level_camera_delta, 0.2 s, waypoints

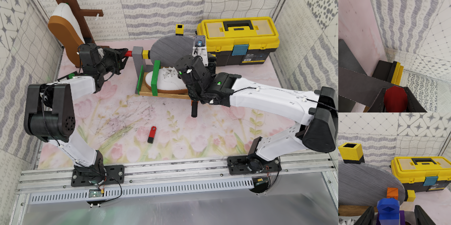R 97 542 516, 13 25 96, 99 -9 -10, 57. L -199 647 641, 52 28 81, 3 -95 31, 26. Camera 833, -2 88 48, 100 2 0

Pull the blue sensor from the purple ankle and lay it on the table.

R496504502500500500499 L507500497499502500474
